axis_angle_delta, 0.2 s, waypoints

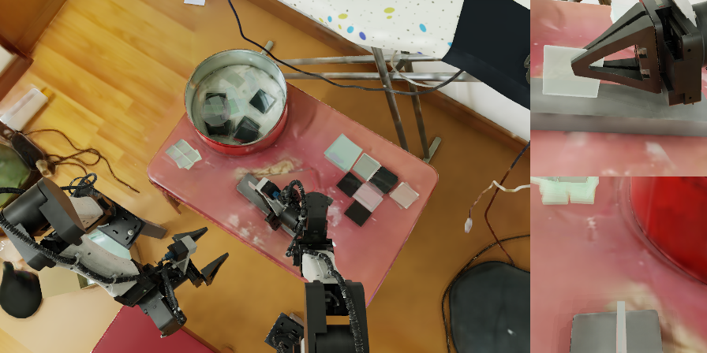R 257 -4 61, 13 92 -38, 99 -14 -1, 3. L 90 17 98, 93 -32 -17, -28 -93 22, 78. Camera 112 -111 1038, 18 12 -98, 54 -84 0

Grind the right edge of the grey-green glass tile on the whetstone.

right position: -0.6 -1.8 -0.4; rotation: -0.97 0.23 -0.01 2.2; gripper: 0.0
left position: 0.0 0.0 0.0
